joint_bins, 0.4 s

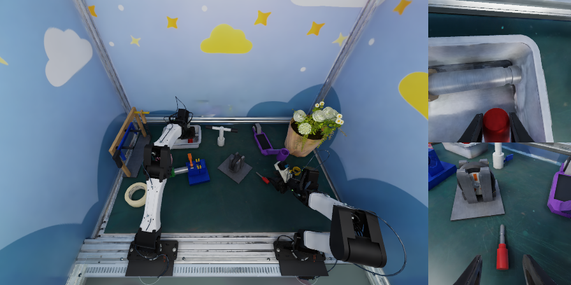R joints -9 73 21 11 -41 -30, 307 -242 89, 68 56 -48, 64 -77 0, 44. L joints -9 143 128 -43 3 -11, 602 200 67, 52 -14 -84, -2 -99 15, 31. Camera -142 54 870, 65 0 -76, 0 -100 0

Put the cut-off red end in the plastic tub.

128 128 128 128 128 128 115 128 129 122 135 128 128 78
